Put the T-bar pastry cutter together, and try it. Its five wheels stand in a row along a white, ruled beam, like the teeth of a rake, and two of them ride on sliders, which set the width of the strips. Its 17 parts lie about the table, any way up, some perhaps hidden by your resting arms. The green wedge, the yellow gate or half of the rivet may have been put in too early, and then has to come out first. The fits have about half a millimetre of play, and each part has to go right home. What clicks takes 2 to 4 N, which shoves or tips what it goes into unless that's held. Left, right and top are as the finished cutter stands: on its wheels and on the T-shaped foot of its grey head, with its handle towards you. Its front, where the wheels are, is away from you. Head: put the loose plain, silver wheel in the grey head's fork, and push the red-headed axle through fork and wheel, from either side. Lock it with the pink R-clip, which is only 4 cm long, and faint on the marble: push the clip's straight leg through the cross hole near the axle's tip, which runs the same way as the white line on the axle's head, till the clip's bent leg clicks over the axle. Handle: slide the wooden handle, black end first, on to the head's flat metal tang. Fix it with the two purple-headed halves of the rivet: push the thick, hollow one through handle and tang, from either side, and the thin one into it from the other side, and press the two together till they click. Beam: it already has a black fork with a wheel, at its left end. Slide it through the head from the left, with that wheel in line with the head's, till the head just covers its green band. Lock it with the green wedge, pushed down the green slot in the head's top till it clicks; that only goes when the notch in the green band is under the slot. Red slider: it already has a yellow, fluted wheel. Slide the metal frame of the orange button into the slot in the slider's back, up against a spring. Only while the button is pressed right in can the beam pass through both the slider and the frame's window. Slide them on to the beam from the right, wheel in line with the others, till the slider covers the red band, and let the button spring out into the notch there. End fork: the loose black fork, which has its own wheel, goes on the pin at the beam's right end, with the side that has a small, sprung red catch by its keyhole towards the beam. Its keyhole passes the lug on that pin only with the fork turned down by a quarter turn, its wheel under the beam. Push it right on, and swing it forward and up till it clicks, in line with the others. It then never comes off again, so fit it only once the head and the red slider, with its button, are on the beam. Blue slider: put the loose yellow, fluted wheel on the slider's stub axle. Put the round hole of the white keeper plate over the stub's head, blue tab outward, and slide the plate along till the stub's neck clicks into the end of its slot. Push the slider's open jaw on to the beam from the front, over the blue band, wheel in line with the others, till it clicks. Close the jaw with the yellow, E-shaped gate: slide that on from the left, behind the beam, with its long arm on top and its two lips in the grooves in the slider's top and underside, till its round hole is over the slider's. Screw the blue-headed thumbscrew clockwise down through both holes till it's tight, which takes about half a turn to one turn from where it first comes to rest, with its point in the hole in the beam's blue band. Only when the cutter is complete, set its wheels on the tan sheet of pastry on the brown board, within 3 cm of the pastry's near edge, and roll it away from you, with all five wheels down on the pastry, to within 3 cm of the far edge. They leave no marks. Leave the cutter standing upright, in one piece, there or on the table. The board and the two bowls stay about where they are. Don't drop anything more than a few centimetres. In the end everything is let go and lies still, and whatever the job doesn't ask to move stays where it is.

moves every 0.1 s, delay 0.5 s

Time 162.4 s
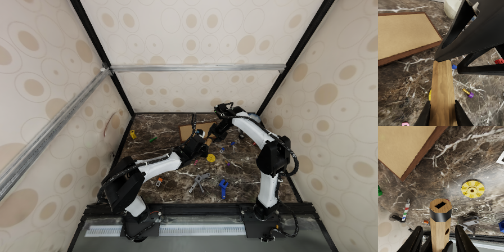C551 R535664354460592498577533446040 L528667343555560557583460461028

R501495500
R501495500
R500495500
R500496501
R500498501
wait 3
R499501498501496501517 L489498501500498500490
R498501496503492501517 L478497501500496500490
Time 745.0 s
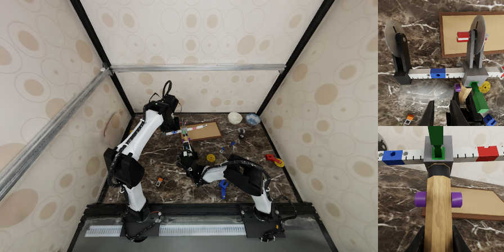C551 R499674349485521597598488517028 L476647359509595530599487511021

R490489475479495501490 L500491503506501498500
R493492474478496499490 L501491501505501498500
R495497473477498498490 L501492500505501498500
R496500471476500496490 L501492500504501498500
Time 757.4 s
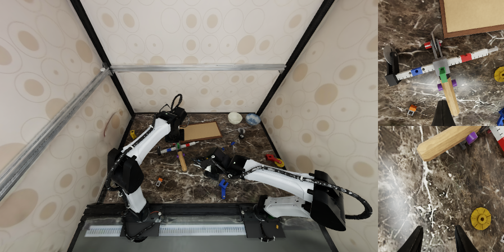C551 R526676311458588522522486597039 L483658347502598520600497503000

R524503481497469496500 L500506500499500503500
R524502481497469496500 L500506500499500503500
R524502482496470496500 L500506500
R523503482496470496500 L500506500
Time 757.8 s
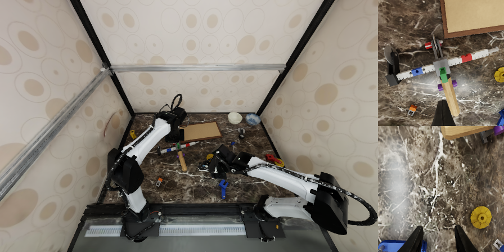C551 R534678309461591510496487599039 L483658347502598520600498503000

R523503483496470495500 L501506500
R521502484496471496500 L501505500
R515499487496478498500 L501504499
R513498488496481498500
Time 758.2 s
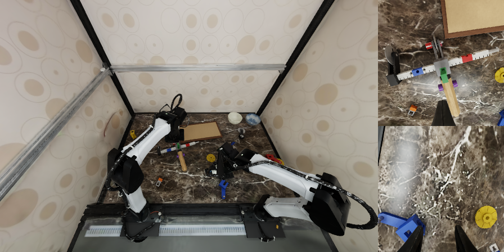C551 R542680306466594500469489595039 L483658347501598520600498503000

R512498489496483498500
R512499490496485498500
R512499491496487498500
R509498492497490498500
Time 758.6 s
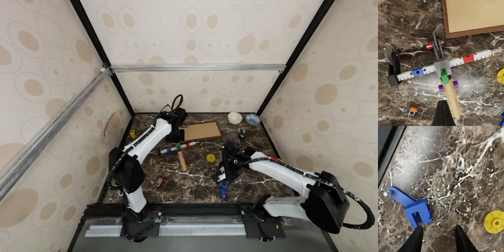C551 R549683303474596491446493584039 L483659347500598520600499503000

R510498492497490498500
R510498492497490498500
R512499492496490497500
R510499493496493497500
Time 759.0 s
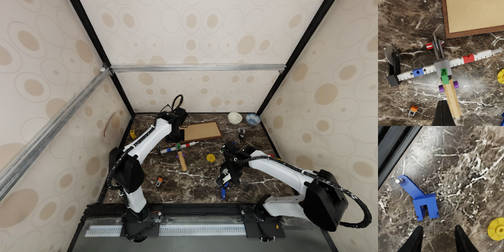C551 R552683302477596486435495576039 L483659347500598520600500503000

R507498493496495498500
R505496494497497499500
R504496494497499499500
R503496494497499499500
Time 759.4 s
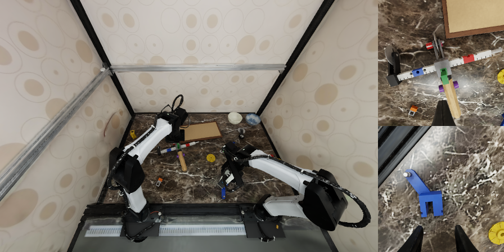C551 R554684301480597484428496569039 L483659347499598520600500503000

R503496494497500499500
R503496494497500499500
R503496494497500500500
R503496494497500500500
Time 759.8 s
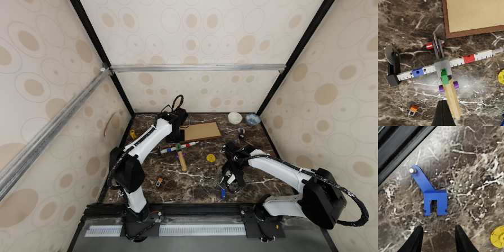C551 R555684301482597483425497566039 L483659347499598520600500503000

R503496494497500500500
R503496494497500500500
R503496494497500500500
R502496494497500500500
R500496496
R499496497
R498496499
R498496499
R498496499
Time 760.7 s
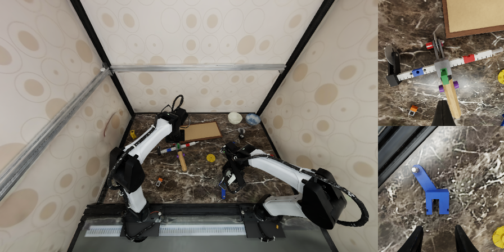C551 R556684300483597482425499567039 L483659347499598520600500503000

R497497500
R497497500
R497497500
R497497500
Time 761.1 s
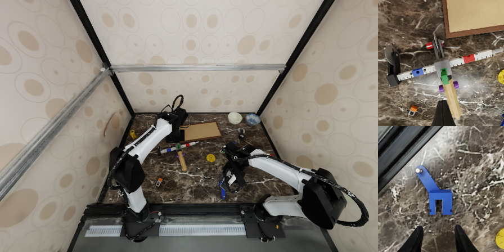C551 R557684300484597481425500567039 L483659347499598520600500503000

R497497500
R498497500
R498498499
R499498499
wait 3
L503506502502500500500
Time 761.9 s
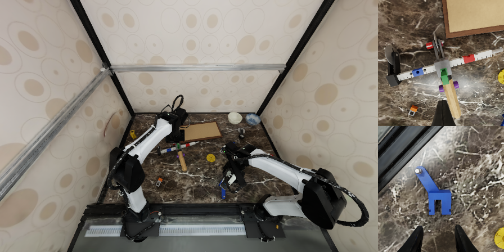C551 R556684300483597481425500566039 L483659347499598520600500503000

L505512504504500501500
L505511505504500501500
L504507509505499500500
L503505511505499499500
L501507510504499499500
L501508509503499499500
L501507509503499499500
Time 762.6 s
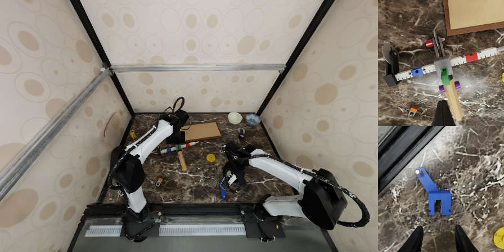C551 R556683300482597481425500567039 L483664345497598518600503502000

L501505509503499499500
L500505508503499499500
L500506509
L499504508
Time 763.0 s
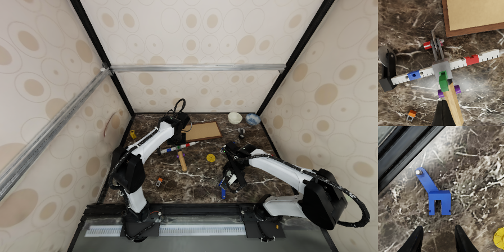C551 R556683300482597481425500567039 L484666347497598520600502502000

L499502508
L499499507
L499499506
L499499505
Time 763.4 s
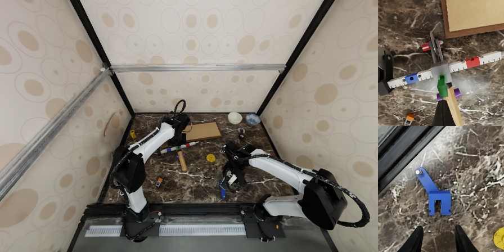C551 R556683300482597481425500567039 L484668347497598521600502502000

L499499505
L499499505
L499499505
L499499505
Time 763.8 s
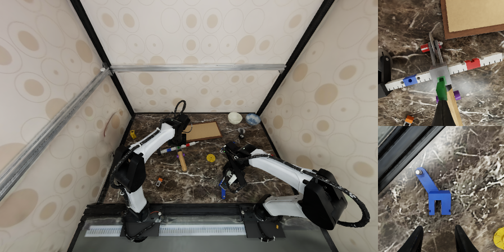C551 R556683300482597481425500567039 L484669348498598521600502502000

L499499505
L499499504
L499499504
L499499503
L499499503
L499499503
L499499503
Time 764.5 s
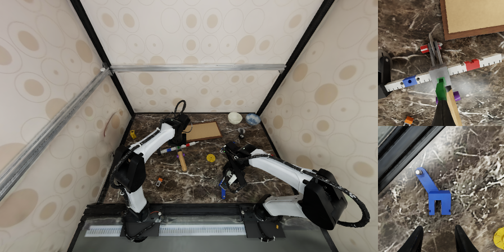C551 R556683300482597481425500567039 L485669348498598522600502503000

L499499504
L500499503
L500499502
L499499502
L499499502
L499499502
L499499502
L499499502
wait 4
L500501501
L500503501
L500506500
L500508499
L500509499
L500508500
L500509499
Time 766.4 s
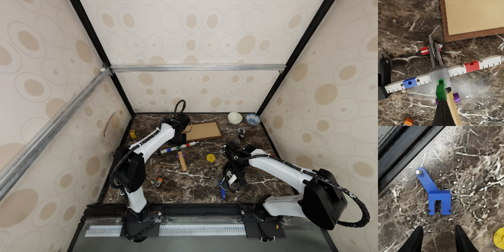C551 R556683300482597481425500567039 L485669349498597523600501503000

L500509499
L500509499
L500509500
L500510499
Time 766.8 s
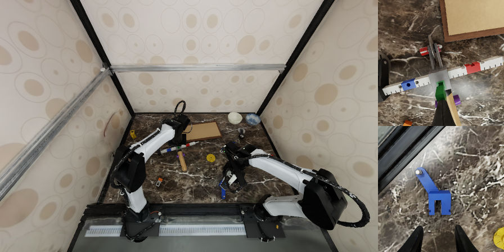C551 R556683300482597481425500567039 L485671349498597523600501503000

L500511499
L500511499
L500511500
L500508500
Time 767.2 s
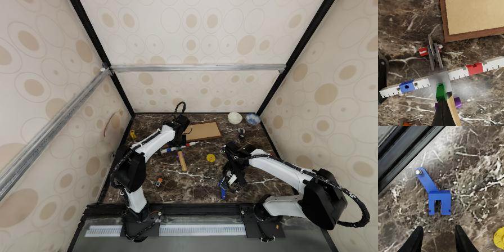C551 R556683300482597481425500567039 L485673349498597523600501503000

L500508499
L500508498
L500508498
L500507498
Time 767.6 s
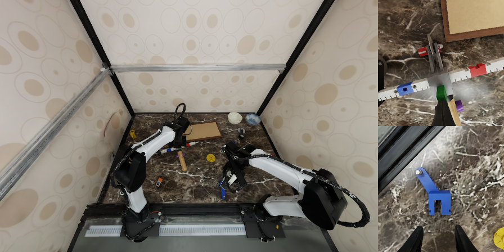C551 R556683300482597481425500567039 L484674349498597524600501503000

L500507498
L500507498
L500507498
L500507498
